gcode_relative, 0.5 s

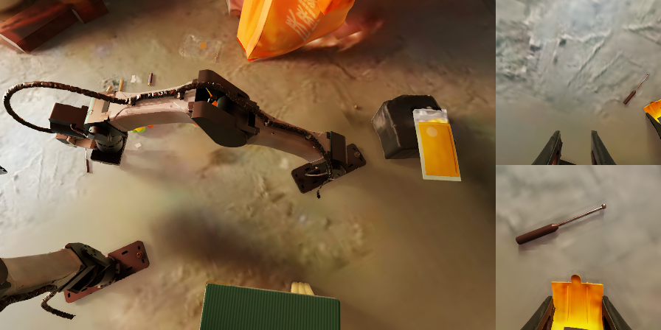R 285 212 16, 19 35 -92, 87 -50 -1, 46. L 260 407 158, 15 9 -99, 39 -92 -2, 30. Camera -122 -20 701, 30 -13 -94, -42 -91 -1

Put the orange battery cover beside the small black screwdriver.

T1 G91 G1 X-1.5 Y-0.8 Z0.0 A-0.1 B0.5 C0.0 S66.7
T2 G91 G1 X0.0 Y0.0 Z0.4 A0.0 B0.0 C0.0 S30.0
